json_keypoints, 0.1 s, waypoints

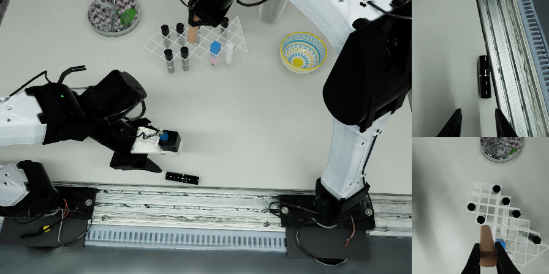R 361 -7 189, 18 47 -86, 92 -39 -2, 19. L 84 62 69, -14 -56 -81, -98 17 5, 40. Camera -118 -41 699, 38 1 -92, 4 -100 1
{"right": {"points": [339.2, -62.8, 292.5, 343.2, 0.9, 189.0, 378.7, -14.2, 188.3]}, "left": {"points": [100.6, 130.0, 166.4, 54.8, 67.4, 70.1, 113.5, 57.4, 67.1]}}

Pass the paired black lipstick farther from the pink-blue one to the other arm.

{"right": {"points": [346.2, -59.1, 277.7, 352.0, -10.2, 167.6, 375.2, -20.2, 167.3]}, "left": {"points": [89.7, 115.3, 160.5, 50.2, 55.6, 59.6, 109.9, 48.1, 58.6]}}
